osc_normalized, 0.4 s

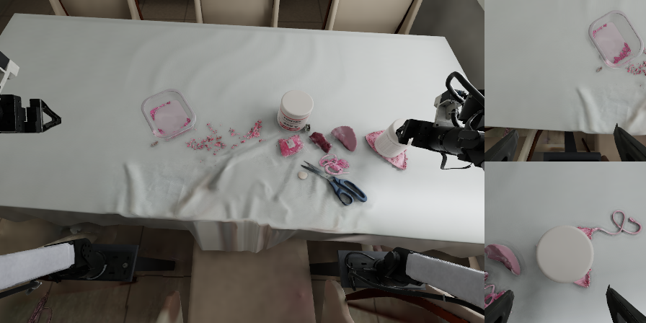R 345 -483 164, 59 -13 -80, -22 -98 0, 92. L 274 445 299, 46 -1 -89, 2 -100 3, 92. Camera -3 -6 712, 42 1 -91, 3 -100 0

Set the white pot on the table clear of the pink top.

[0.012, -0.008, -0.029, 0.000, -0.018, -0.016, -1.00, 0.000, 0.000, 0.000, 0.000, 0.000, 0.000, -1.00]
